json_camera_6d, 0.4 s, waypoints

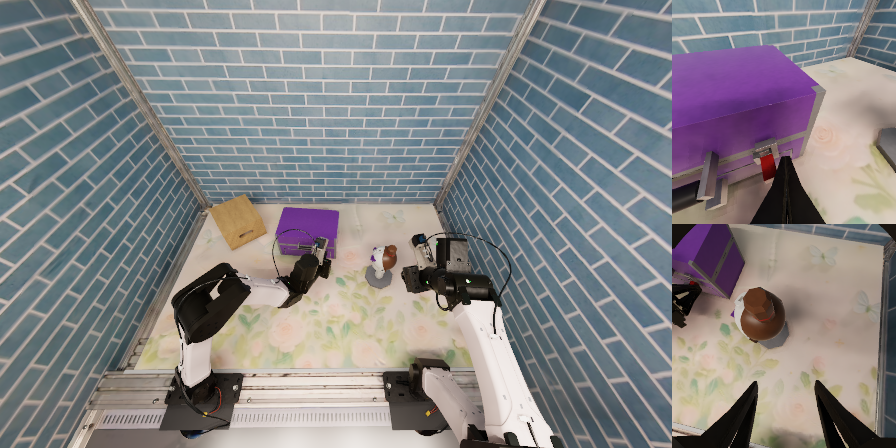R 229 147 669, -14 9 99, 97 -17 15, 59. L -41 114 853, 36 -42 83, 92 30 -25, 0. Camera 801, 1 -64 -77
{"right": {"position": [0.229, 0.147, 0.669], "rotation": [-0.178, -0.982, 0.069, 0.974, -0.166, 0.152], "gripper": 0.059}, "left": {"position": [-0.041, 0.114, 0.853], "rotation": [0.145, -0.855, -0.498, 0.920, 0.302, -0.251], "gripper": 0.000}}

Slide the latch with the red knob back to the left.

{"right": {"position": [0.229, 0.147, 0.669], "rotation": [-0.178, -0.982, 0.068, 0.974, -0.166, 0.152], "gripper": 0.060}, "left": {"position": [-0.038, 0.133, 0.817], "rotation": [0.151, -0.857, -0.492, 0.921, 0.304, -0.246], "gripper": 0.000}}
